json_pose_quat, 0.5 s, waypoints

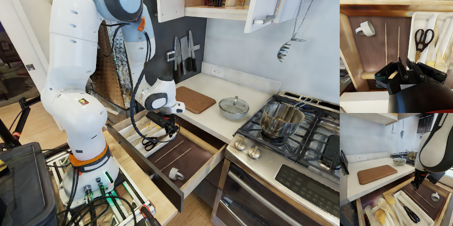R 395 33 -24, 1 0 -100, -3 100 0, 23. Camera -47 -510 627, 52 62 -58, 75 -66 -3
{"arm": {"position": [0.395, 0.033, -0.024], "rotation": [0.006, -0.017, 1.000, -0.002], "gripper": 0.023}}

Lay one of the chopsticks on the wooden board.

{"arm": {"position": [0.391, 0.024, -0.128], "rotation": [0.000, -0.022, 1.000, 0.003], "gripper": 0.025}}
